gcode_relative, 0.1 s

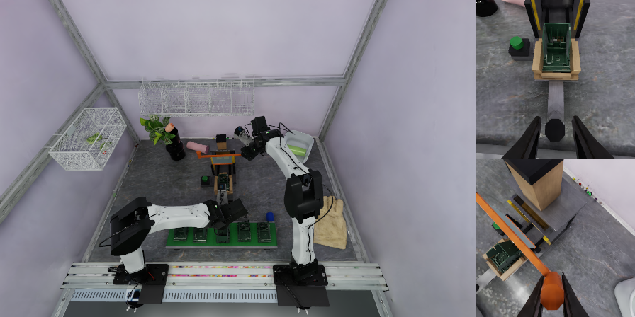R 473 -98 186, 38 45 -81, 75 -66 -1, 18. L 264 -2 83, 71 6 -70, 6 -100 -2, 41. Camera -128 -87 884, 63 2 -77, 1 -100 -2

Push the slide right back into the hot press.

T1 G91 G1 X0.0 Y0.0 Z0.0 A0.0 B0.0 C0.0 S0.0
T2 G91 G1 X0.0 Y0.0 Z0.0 A0.0 B0.0 C0.0 S39.5
